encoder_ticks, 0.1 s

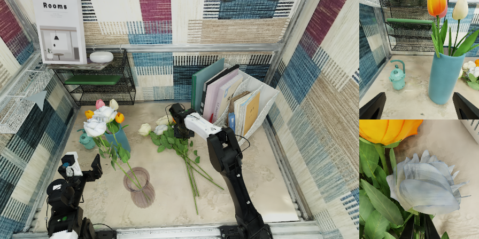R joints 28 136 114 -53 9 30, 469 -84 30, 27 -3 -96, -5 -100 2, 16. L joints 11 20 7 8 11 1, 265 324 197, 100 1 -10, 1 -100 0, 92. Camera -109 -34 886, 63 -3 -78, -4 -100 0
2364,3595,3342,1441,2156,2389,16,2174,2270,2128,2140,2170,2056,92

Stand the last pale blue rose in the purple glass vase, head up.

2364,3583,3336,1447,2153,2385,15,2174,2270,2128,2140,2170,2056,92
